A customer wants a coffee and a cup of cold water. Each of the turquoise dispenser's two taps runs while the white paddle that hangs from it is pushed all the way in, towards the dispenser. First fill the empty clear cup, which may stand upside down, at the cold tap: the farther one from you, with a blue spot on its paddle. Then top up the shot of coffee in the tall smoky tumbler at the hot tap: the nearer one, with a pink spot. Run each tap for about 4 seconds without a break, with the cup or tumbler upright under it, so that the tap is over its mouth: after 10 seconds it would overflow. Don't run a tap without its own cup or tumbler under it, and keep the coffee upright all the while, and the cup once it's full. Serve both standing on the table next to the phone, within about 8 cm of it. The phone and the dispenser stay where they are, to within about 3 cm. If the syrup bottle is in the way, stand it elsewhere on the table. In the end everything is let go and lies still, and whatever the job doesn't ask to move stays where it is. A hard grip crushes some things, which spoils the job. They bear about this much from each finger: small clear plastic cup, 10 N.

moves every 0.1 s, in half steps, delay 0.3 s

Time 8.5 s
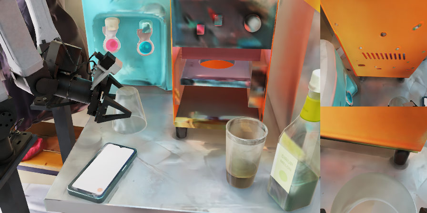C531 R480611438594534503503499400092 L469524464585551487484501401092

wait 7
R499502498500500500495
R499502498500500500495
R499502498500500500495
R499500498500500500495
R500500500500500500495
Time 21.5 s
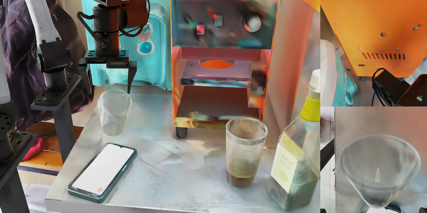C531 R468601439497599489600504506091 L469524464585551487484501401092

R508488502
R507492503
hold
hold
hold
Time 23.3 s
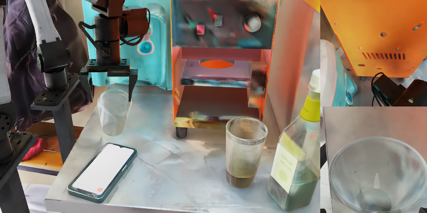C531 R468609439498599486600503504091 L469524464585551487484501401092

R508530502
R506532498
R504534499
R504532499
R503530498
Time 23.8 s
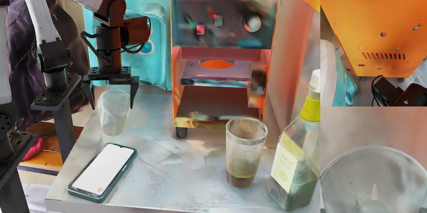C531 R469613439499599487600502504091 L469524464585551487484501401092

R503524498
R503518498
R503514498
R502514499
R501514497
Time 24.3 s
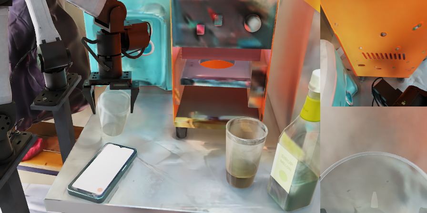C531 R469616440499599488600501504091 L469524464585551487484501401092

R501514497
R501512497
R502506499
R504502499
hold
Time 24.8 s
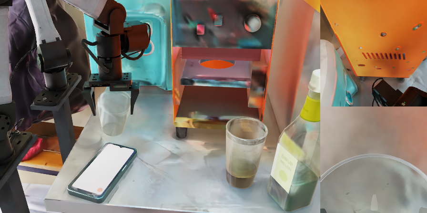C531 R469617439499599488600501505091 L469524464585551487484501401092

hold
hold
hold
R499500498498500501495
R499500498498500501495
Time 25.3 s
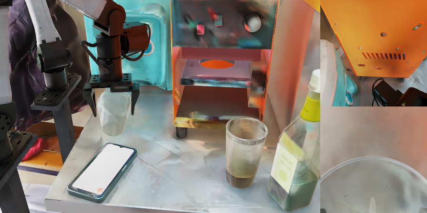C531 R470618440500599488600500506091 L469524464585551487484501401092

R499500498498500501495
R499498498500500500495
R500498500500500500495
R500498500500500500495
R500498500500500500495
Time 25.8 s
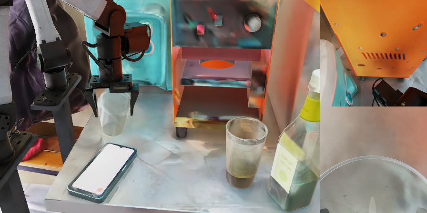C531 R470618439500599488600501506084 L469524464585551487484501401092

R500498500500500500495
R500498500500500500495
R500498500500500500495
R500498500500500500495
R500498500500500500495
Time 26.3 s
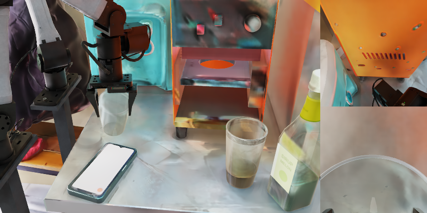C531 R470618439500599488600501506076 L469524464585551487484501401092

R500498500500500500495
R500498500500500500508
hold
hold
hold
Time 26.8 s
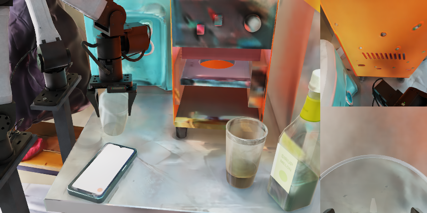C531 R470618439500599488600501506075 L469524464585551487484501401092

R499466498
R497432499
R495392496514504500500
R487364492528508498500
R474362484540512502500
R462374487547512504500
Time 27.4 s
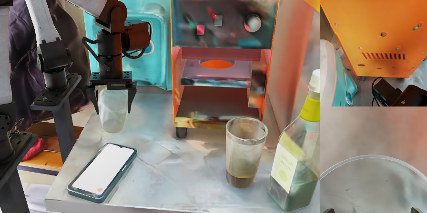C531 R470612440500599488600501506075 L469524464585551487484501401092

R461402500552510508500
R464420511555508506500
R475434527558508503500
R483440536560508499500
R493454546563508496500
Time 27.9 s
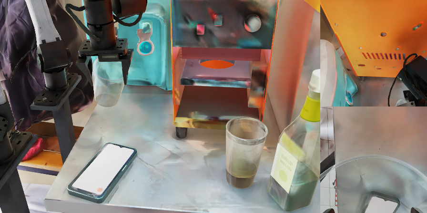C531 R468590434502599511600499494075 L469524464585551487484501401092

R499464552564510494500
R511478561564510490500
R526484569566510486500
R545492579566512483500
R558498587567516481500
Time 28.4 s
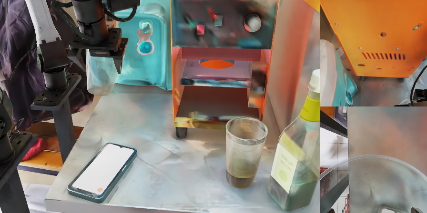C531 R466585436503592540599503485075 L469524464585551487484501401092

R569502593567514478500
R578500595569512474500
R567484580558506475500
R566482578559502476500
R566482581561496475500
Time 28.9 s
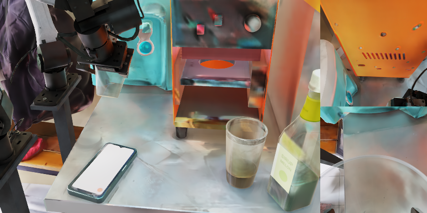C531 R472593446512576564597504476075 L469524464585551487484501401092

R564492585565492477500
R561490589567488478500
R553480590559488476500
R539468588548488474500
R527460578537488477500
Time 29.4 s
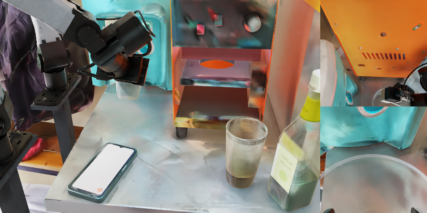C531 R482600456519556581596506474075 L469524464585551487484501401092

R521462566530490480500
R514468549524492486500
R508474540521492488500
R505476538518492487500
R501480536515492490500
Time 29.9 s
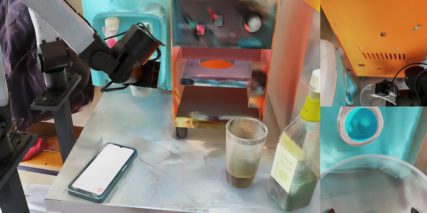C531 R488602467520542588597504477075 L469524464585551487484501401092

R499482534515492490500
R501484533513494491500
R503486532513494491500
R502484528512494492500
R502480523510496490500
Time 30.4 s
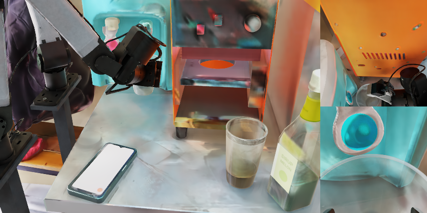C531 R489603470519540590597503478075 L469524464585551487484501401092

R504476519510496490500
R504476519510496490500
R503476518510496490500
R503476518510496490500
R501478516509496492500
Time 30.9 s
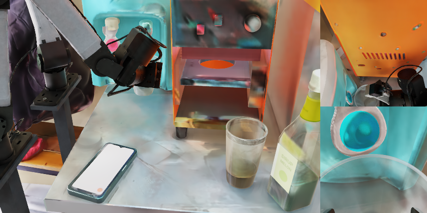C531 R489604472519539590598504478075 L469524464585551487484501401092

R502484510507496493500
R502488506505498494500
R501492504505498497500
R498494504
R496498501
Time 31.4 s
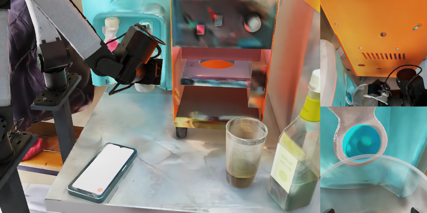C531 R489602474520536591598501479075 L469524464585551487484501401092

R496502501
R494504499
R497504499
R497504499
R497504499
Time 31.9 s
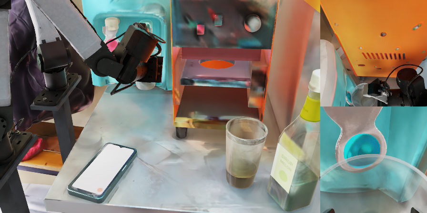C531 R490600474519534592598500480075 L469524464585551487484501401092

R497504499
R497504499
R499504498
R499504498
R499504498
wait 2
R502502510
R505502521
R506500520
R510498525
R515490526
R520486530500502493500
R522482524500502493500
R526478523502502492500
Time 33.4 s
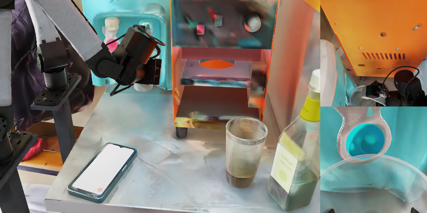C531 R488603476517535592598504481075 L469524464585551487484501401092

R526476523502504492500
R527476528502504492500
R525476526502504492500
R525476522502504492500
R525476515502504492500
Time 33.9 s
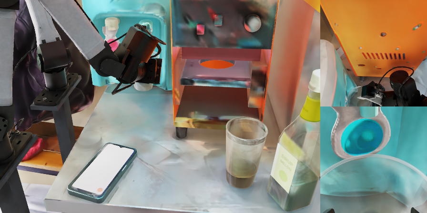C531 R488604479516536592598504481075 L469524464585551487484501401092

R522474514503502491500
R522474514503502491500
R522474514503502491500
R519474514503502491500
R511476512504500492500
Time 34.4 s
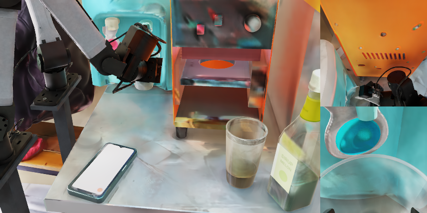C531 R489604480517537591598504480075 L469524464585551487484501401092

R508476512504498492500
R506478513505498494500
R505478511505498494500
R505478511505496494500
R505478511505496494500
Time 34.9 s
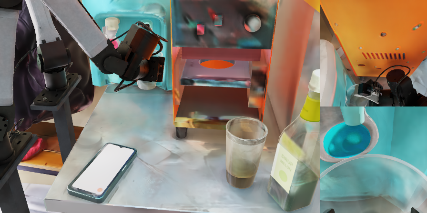C531 R491604481519537591598503478075 L469524464585551487484501401092

R502478510505496494500
R502478510504496492500
R502480510504496492500
R502478510505496494500
R502478510505496494500
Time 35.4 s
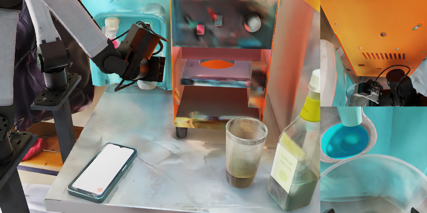C531 R491604481519537591598503478075 L469524464585551487484501401092

R502478510505496494500
R502480510505496494500
R502480510505496494500
R502480510505496494500
R502480510505496494500
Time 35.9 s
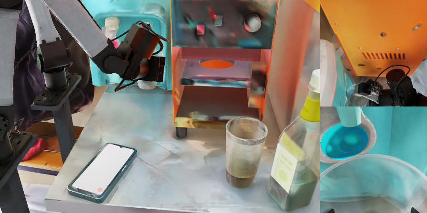C531 R491603481519537591597503478075 L469524464585551487484501401092

R502478510505496494500
R502480510505496494500
R502480510505496494500
R502480510505496494500
R502480510505496494500
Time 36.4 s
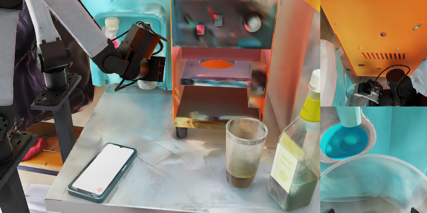C531 R491603481519537591597503478075 L469524464585551487484501401092

R502480510505496494500
R502480510505496494500
R502478510505496494500
R502478510505496494500
R502480510505496494500
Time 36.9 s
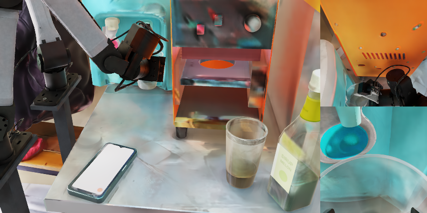C531 R491603481519537591597503478075 L469524464585551487484501401092

R502480510505496494500
R502480510505496494500
R502478510505496494500
R502480510505496494500
R502480510505496494500
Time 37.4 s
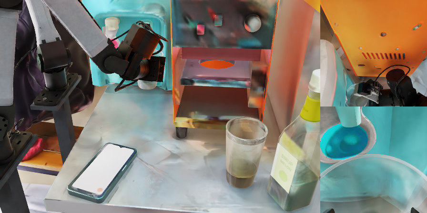C531 R491603481519537591597503478075 L469524464585551487484501401092

R502480510505496494500
R502480510505496494500
R502480510505496494500
R502480510505496494500
R502480510505496494500
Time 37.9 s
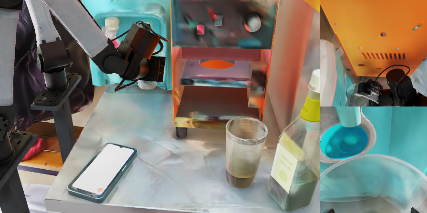C531 R491603481519537591597503478075 L469524464585551487484501401092

R502478510505496494500
R502480510505496494500
R502480510505496494500
R502480510505496494500
R502480510505496494500
